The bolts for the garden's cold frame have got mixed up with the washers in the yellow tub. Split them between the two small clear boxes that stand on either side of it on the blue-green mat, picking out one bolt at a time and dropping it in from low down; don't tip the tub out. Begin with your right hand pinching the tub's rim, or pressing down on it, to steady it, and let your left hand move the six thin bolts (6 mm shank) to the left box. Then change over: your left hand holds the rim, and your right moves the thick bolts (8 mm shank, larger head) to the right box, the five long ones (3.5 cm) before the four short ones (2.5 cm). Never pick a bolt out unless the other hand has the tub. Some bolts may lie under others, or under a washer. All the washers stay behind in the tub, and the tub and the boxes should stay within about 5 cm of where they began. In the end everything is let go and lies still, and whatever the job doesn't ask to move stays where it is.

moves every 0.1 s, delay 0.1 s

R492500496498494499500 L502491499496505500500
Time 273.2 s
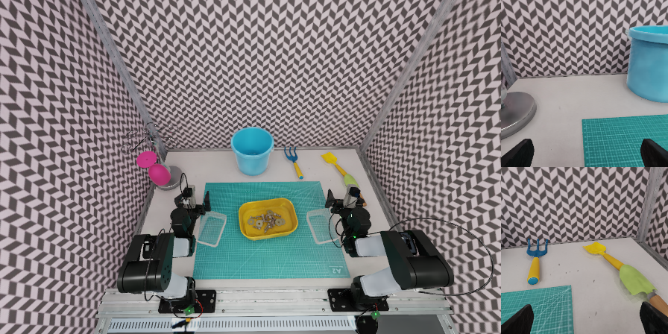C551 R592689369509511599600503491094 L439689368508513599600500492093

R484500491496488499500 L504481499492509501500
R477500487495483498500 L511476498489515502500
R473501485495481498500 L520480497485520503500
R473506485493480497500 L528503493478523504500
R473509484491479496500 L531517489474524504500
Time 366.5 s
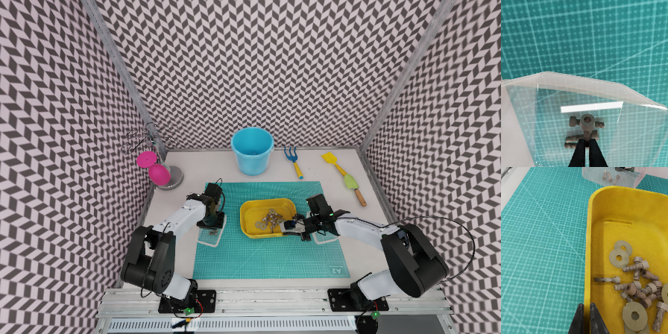C551 R529706327421561499486483598007 L458713339504599511600497491004

L498501502
L498501502
L499501502
L499501501
hold
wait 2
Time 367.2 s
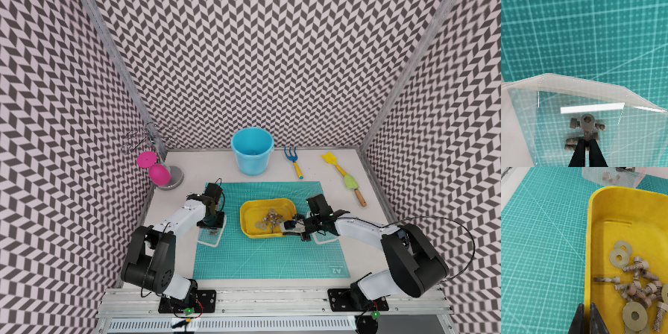C551 R529706327421561499486483598007 L458713339503599511600497492004

L499501500501499499514
L499500500501499499507
hold
L500498501
L500498501
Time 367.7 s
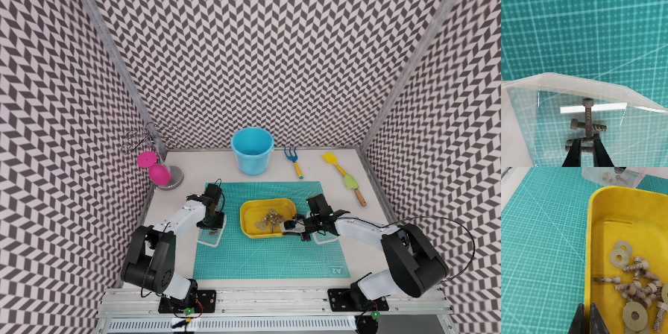C551 R529706327421561499486483598007 L457714339503599511600497493012

L500498501
L500498501
L501480500501503499500
L501462500502505498500
L508445502503512496500
L515436502504519494500
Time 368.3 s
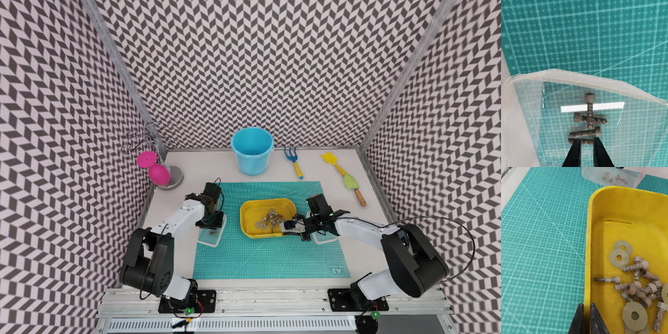C551 R529706327421561499486483598007 L457709339504599512600497492012

L528450499502522493500
L538467493500523493500
L540481490498521494500
L544489492498521494500
L546492497499520494500
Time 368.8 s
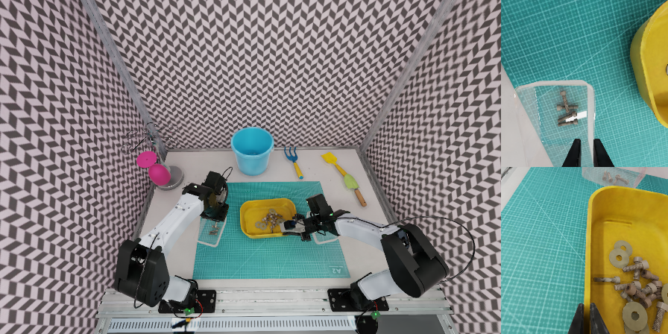C551 R529706327421561499486483598007 L467694340513598516595492471012

L546496500500519494500
L548496501500519493500
L550495503501519492500
L550494505502518491500
L552494505502519491495
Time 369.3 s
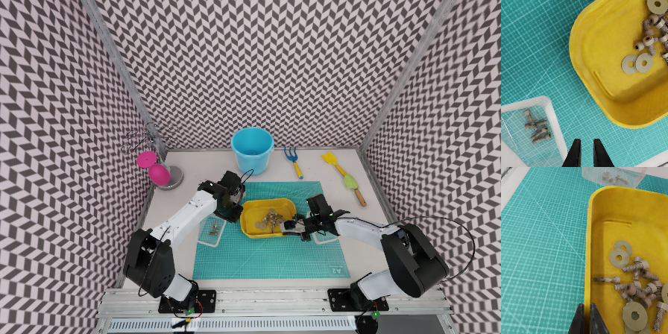C551 R529706327421561499486483598007 L482694340520597511586487451012

L553494504501519490495
L552494504501518491495
L553495503501519490500
L554495502500520490500
L552496501500519491500
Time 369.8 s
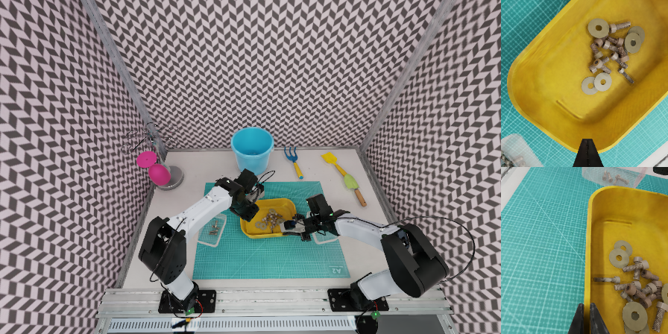C551 R529706327421561499486483598007 L498694341529596506574481435000

L551503499499520491500
L549511495499520490500
L545514494499519491500
L538520492499517491500
L532519493500514492500
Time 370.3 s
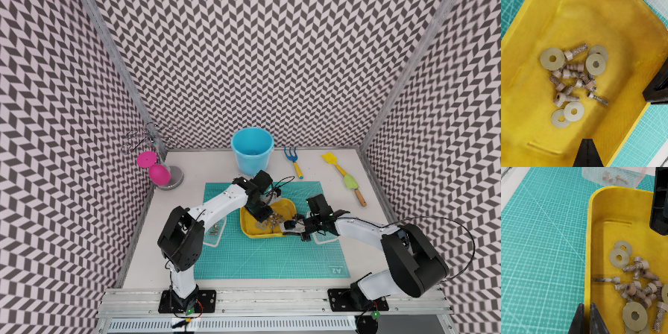C551 R529706327421561499486483598007 L513700340535594497559476423000

L527519493500511492500
L521520492500510494500
L517517492499508495500
L516514493499507495500
L515512493499506496500
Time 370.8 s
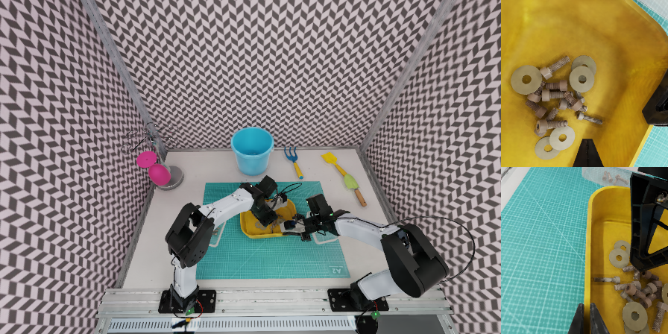C551 R529706327421561499486483598007 L518706339539592495551474418000

L514512492499505496500
L512513491499505497500
L511513491498504497500
L512512492498504497500
L512512492498504497500
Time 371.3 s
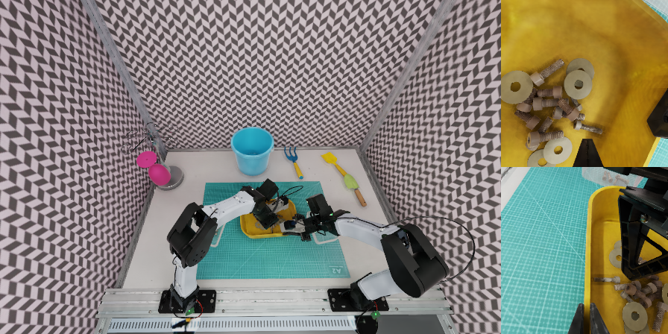C551 R529706327421561499486483598007 L520710339540592495550474417000

L511509492498504497500
L510506492498503498500
L509504493498503498500
L508504493498503498500
L508504494498503498500
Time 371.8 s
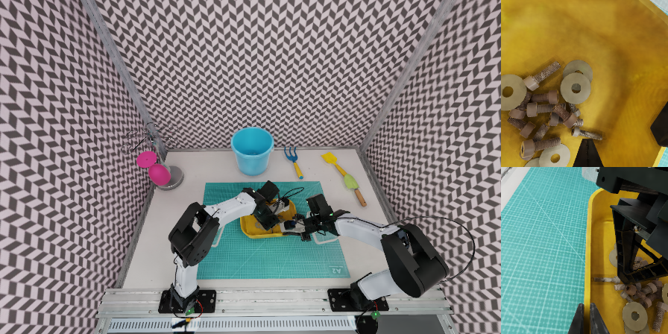C551 R529706327421561499486483598007 L521711338540591495549474417000

L508504494498503498500
L507504494498503498500
L507504494498503498500
L507504493498503498500
L507504493498503498500
L507504493497503498500
L507503494498503498500
L507503494498503498500
L507503494498503498500
L507503494498503498500
L507503494498503498500
L507503494498503498500
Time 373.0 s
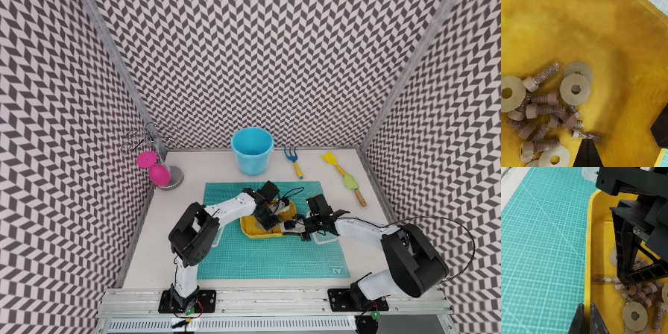C551 R529706327421561499486483598007 L521712338541591495548474416000

L505503495498502499500
L503501497
L502500499
L502499499
L502499499
L503503499
L503507498
L504510498
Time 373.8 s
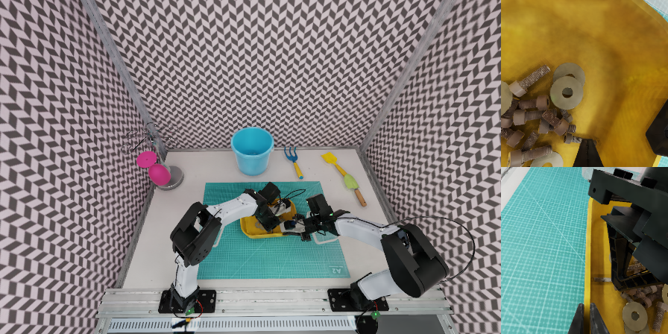C551 R529706327421561499486483598007 L522713337541591493547472416000

L504512497
L504513497
L504512497
L504511498
L505510499
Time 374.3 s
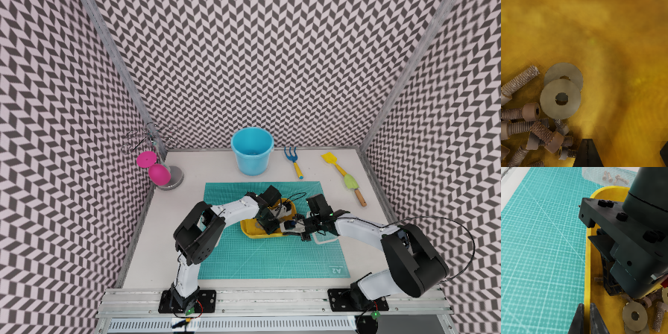C551 R529706327421561499486483598007 L523717336541591492546472416000

L504506500
L503503500
L499502502
L496502504
L493502507
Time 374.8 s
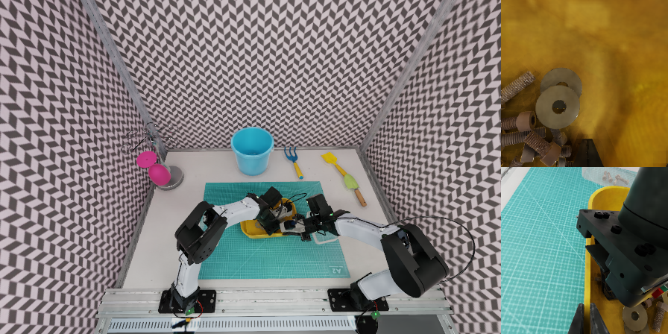C551 R529706327421561499486483598007 L524718336542590492546472416000

L491502510
L490501512
L488501514
L488501515
L488501515
L487501515
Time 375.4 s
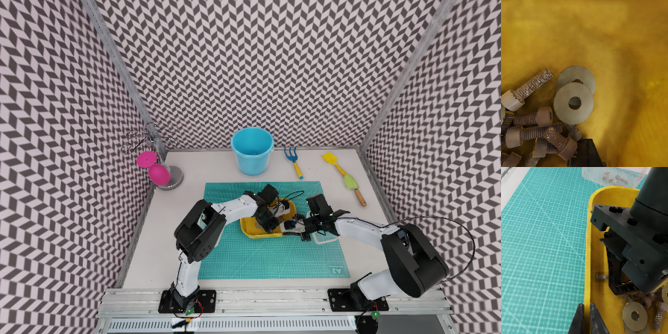C551 R529706327421561499486483598007 L522718338543590491545470416000

L487501515
L487501515
L487501515
L489491512
L491481509
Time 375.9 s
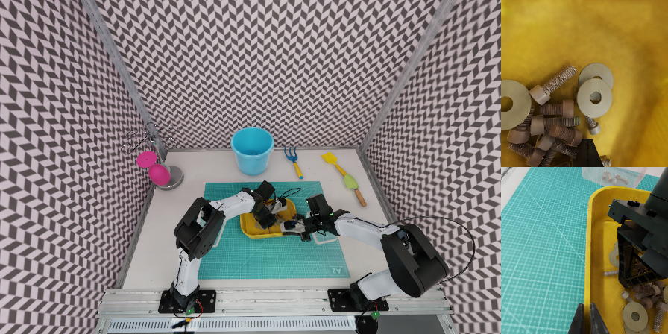C551 R529706327421561499486483598007 L520718342543590491545470416000

L490468508502498504500
L487458506504495506500
L493457501506491510500
L500457496507487512500
L507474496507487511519
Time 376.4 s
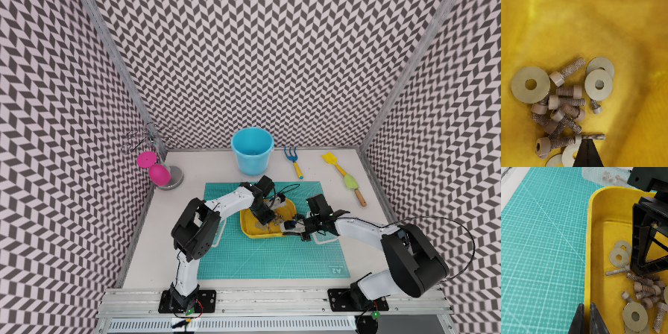C551 R529706327421561499486483598007 L518711343538592493550473418000

L507491496506488510519
L501501501504489508512
L499504506504490507500
L499504507503492505500
L501506507503494504500
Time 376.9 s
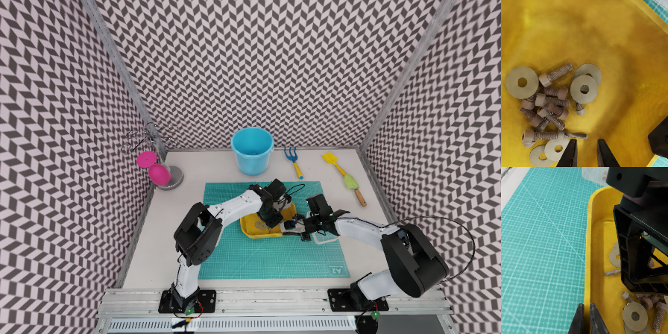C551 R529706327421561499486483598007 L521709340529596500560481422018

L503505507503496503500
L504505507503497502500
L504505507503498501500
L504505507503498500500
L503502507504498500500
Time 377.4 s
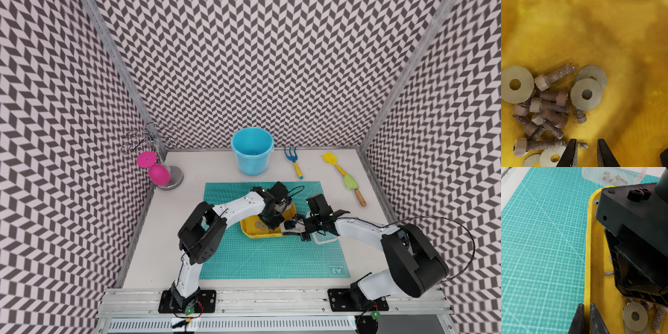C551 R529706327421561499486483598007 L522713340527596500562483424018

L502502506503499501500
L500502504502499502500
L498502503
L498501503
L498499503502499502500
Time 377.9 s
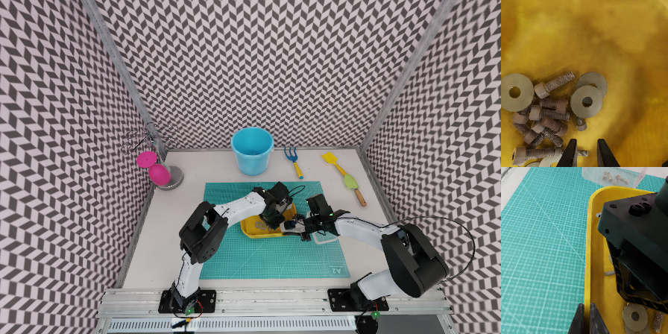C551 R529706327421561499486483598007 L523713341528596501562483424018

L498499503502499502500
L498499503
L498499504
L498499504
L498499503
L499499503
L499499502
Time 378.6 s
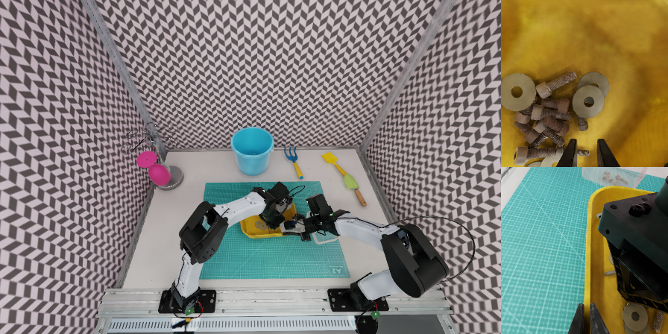C551 R529706327421561499486483598007 L523713341527596502563484424018

L499499502
L499499502
L499499502
L499499502
L499499502
L500499502
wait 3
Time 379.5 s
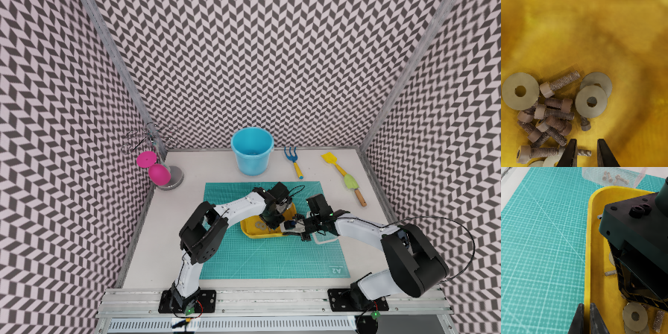C551 R529706327421561499486483598007 L523713341526596503563485424018

L501501499500497500500
L502503498500495500500
L503505497500493499500
L502507497500492499500
L500507498500494500500
L499505498500496500500
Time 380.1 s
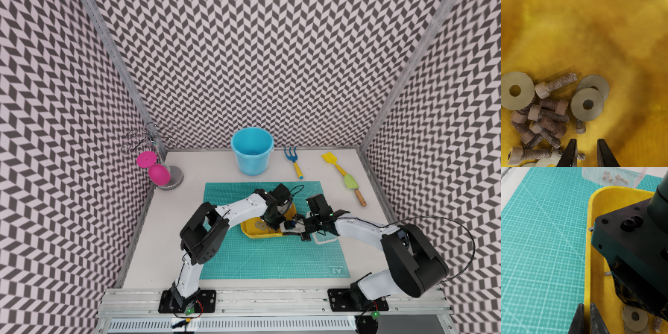C551 R529706327421561499486483598007 L524714340526596504568485428018

L499503499
L499503499
L498503499
L498503499
L498503499
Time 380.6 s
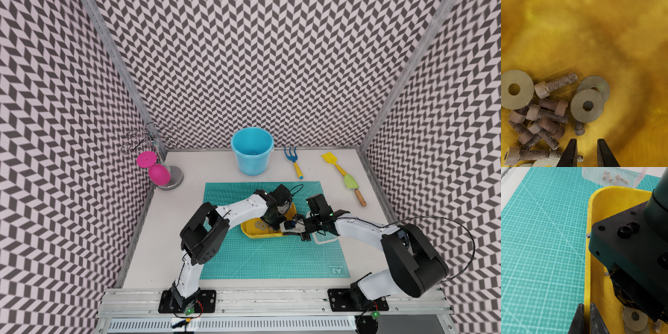C551 R529706327421561499486483598007 L524714340526596505569485430018

L498503499
L498503499
L498503499
L498503499
L499502499
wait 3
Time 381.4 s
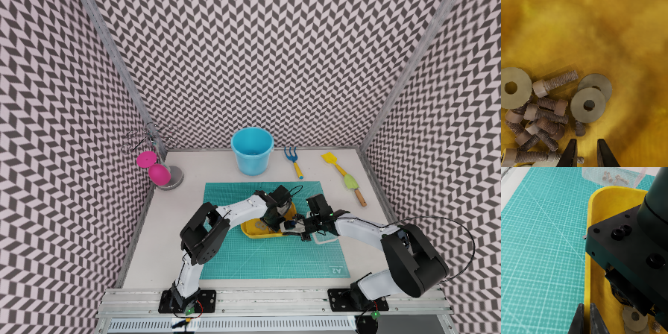C551 R529706327421561499486483598007 L524715340526596505569485430018

hold
L499501500
L498504501
L498506501
L499508502
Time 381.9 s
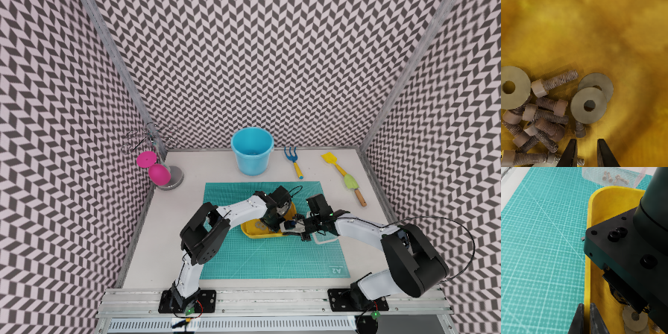C551 R529706327421561499486483598007 L523716340526596505570485430018

L500508502
L500509503
L500509502
L499509502
L499507502
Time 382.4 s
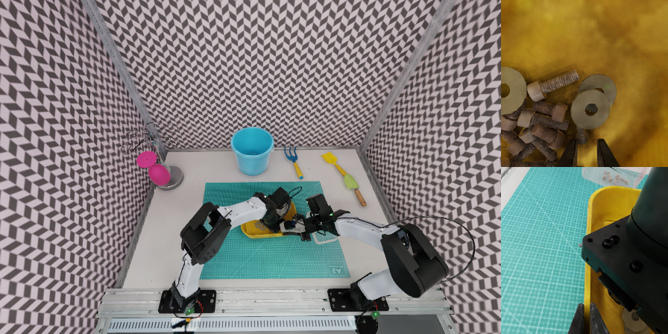C551 R529706327421561499486483598007 L524718340527596506569485430018

L498506502
L498506501500500501495
L498506501499500501495
L498506501499500501493
L498506500499500501494
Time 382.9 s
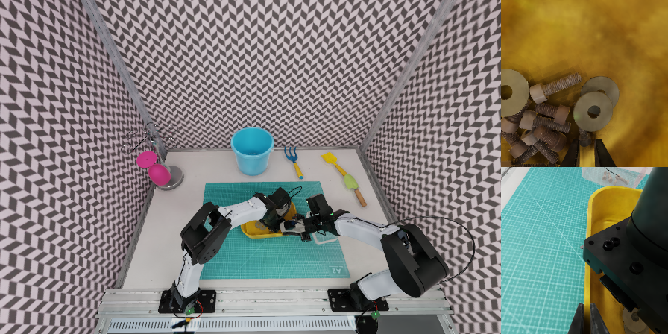C551 R529706327421561499486483598007 L524718340527596507570486430013

L498506500499500501495
L498506500499500501495
L498506500499500501495
L498506500499500501495
L496498500499500501506
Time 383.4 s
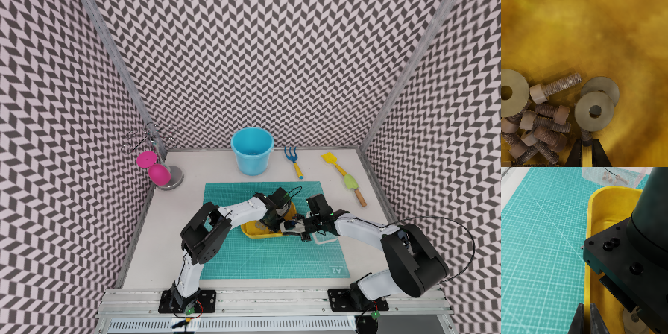C551 R529706327421561499486483598007 L524719340527596507570486430009

L494490500
L490475500499498501500
L486459499499496501500
L480440499500491501500
L476422502503487500500
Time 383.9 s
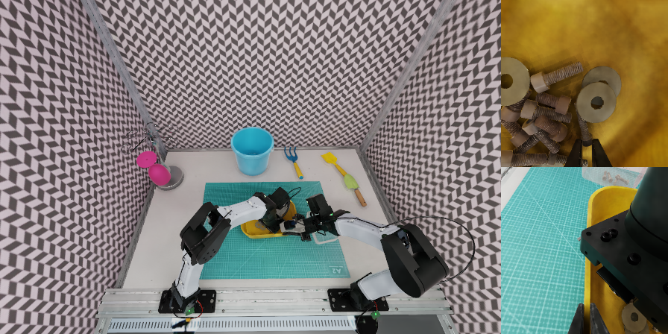C551 R529706327421561499486483598007 L521717339524597504571486431009

L474427503504487499500
L472444501504488499500
L471465497502491501500
L474477496501492501500
L478481495500494501500
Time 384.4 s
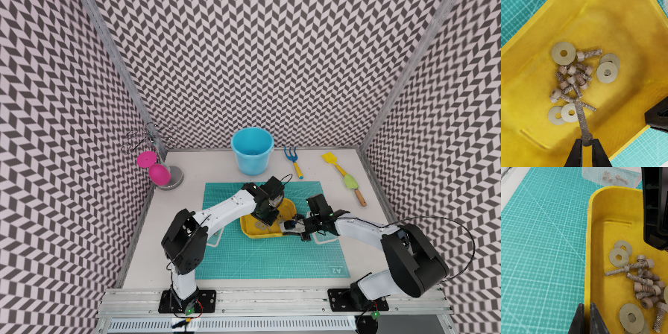C551 R529706327421561499486483598007 L514699339523597510579487440009

L482481497501495500500
L485479499502496499500
L485479499502496499500
L488484499502497499500
L491489499502497499500
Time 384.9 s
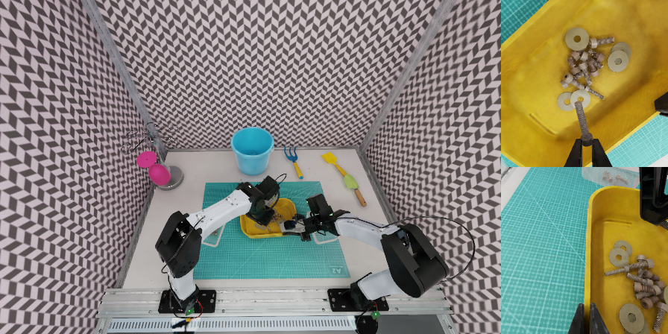C551 R529706327421561499486483598007 L509697339521597510582488443009

L493491499502498499500
L495489500503498498500
L497486502504499497500
L498484503504499497500
L499483503504499497500
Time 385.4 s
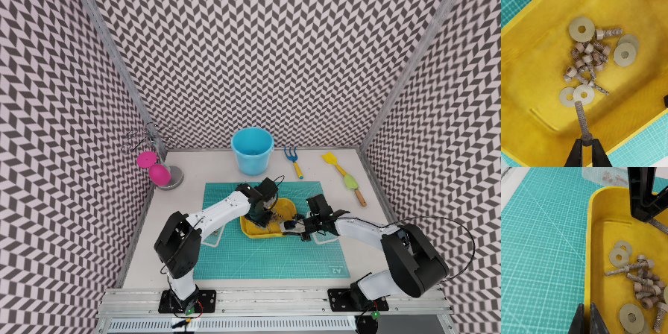C551 R529706327421561499486483598007 L508699337519598509582489444009

L499482504504499497500
L499482504504499497500
L499482504504499497500
L499482503504499497500
L499482503504499497500
L499484503503499497500
L499487503503499498500
L499488503502499498500
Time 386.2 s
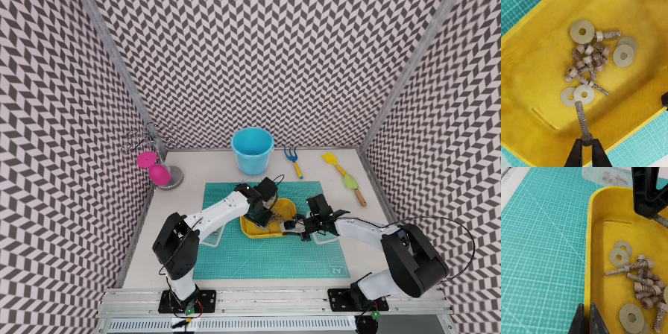C551 R529706327421561499486483598007 L507698338520597510582489444009

L499488503502499498500
L499488503502499498500
L499488502502499498500
L499488502502499498500
L500488502502499498500
L500489502
L500490502
L500490502
L500490502
L500489502
L500489502
L500490502
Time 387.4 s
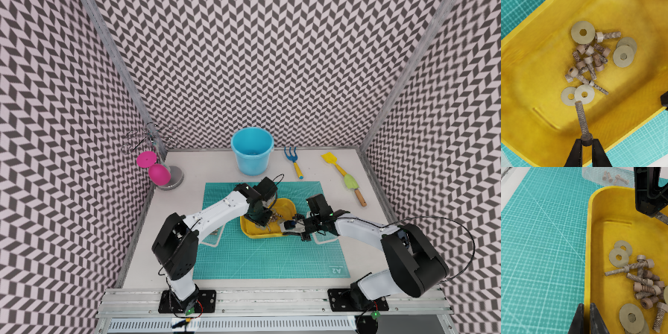C551 R529706327421561499486483598007 L507697338520597511583489445009

L500491502
L500492502
L500492502
L500492502
L500492502
L500492502
L500493502
L500495501
hold
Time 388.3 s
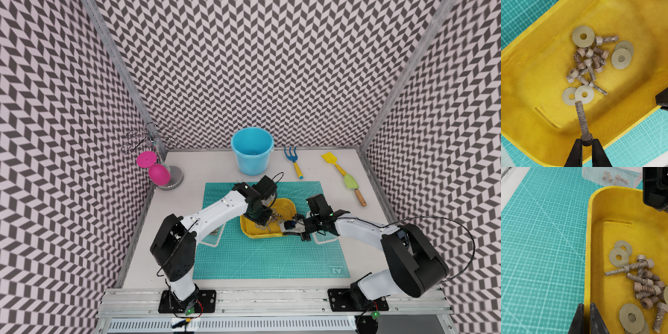C551 R529706327420561499486483598007 L507695338522597512583489445009

hold
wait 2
L488496498500497500500
L475492496501494501500
L462493493501491502500
L453500490500490503500
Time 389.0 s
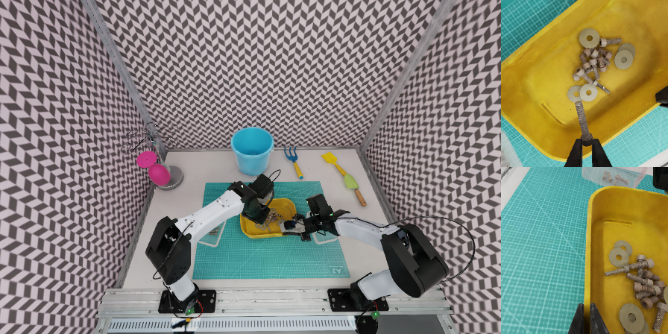C551 R529706327420561499486483598007 L504692339523596515585489448009

L451507488498490504500
L465511490497493504500
L467510490498494504500
L465510490498493503500
L457511488498492504500
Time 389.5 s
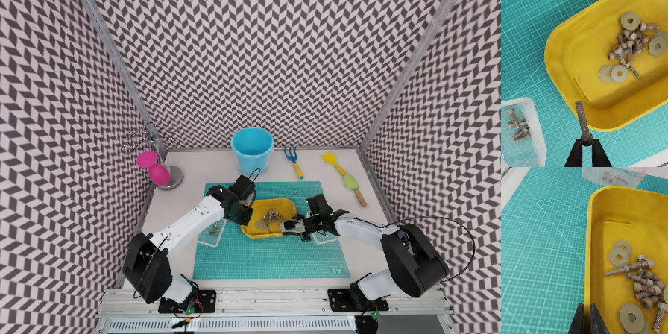C551 R529706327420561499486483598007 L488690336519596519591490459009

L465508492498493503500
L466509491498494503500
L463511490498494504500
L456512487497493504500
L466509489498496504500
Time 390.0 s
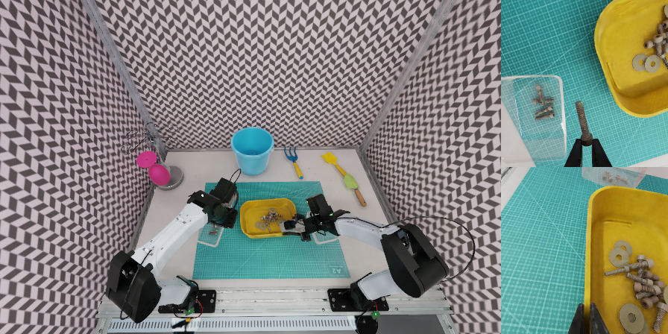C551 R529706327420561499486483598007 L473690334515596522596492472009

L468516489498496504500
L467524489497496504500
L462530488496494504500
L474522494498496502500
L487526498500498502500
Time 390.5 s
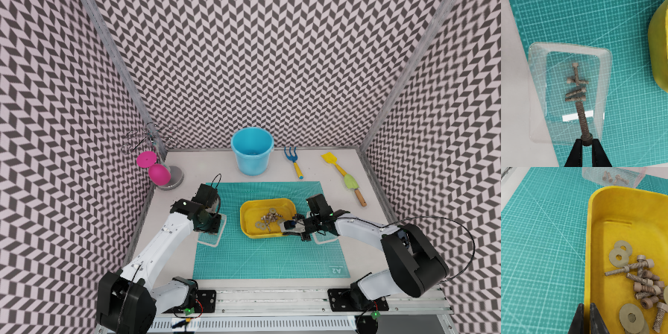C551 R529706327420561499486483598007 L458694330509597522599495484009

L496531500500498501500
L497536500500497502500
L497532501500496502500
L498526503501496501500
L499523503
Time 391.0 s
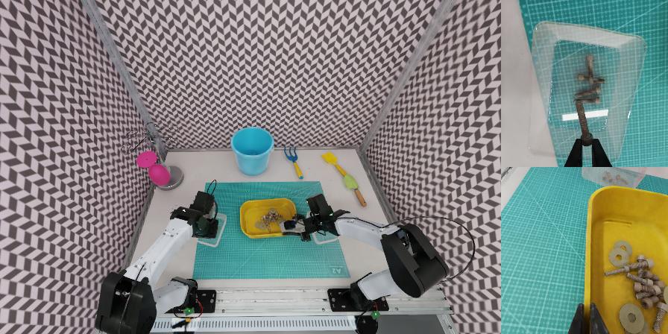C551 R529706327420561499486483598007 L455703329506597523599496489009

L500522502
L500522500
L500521499
L500521498
L500521498
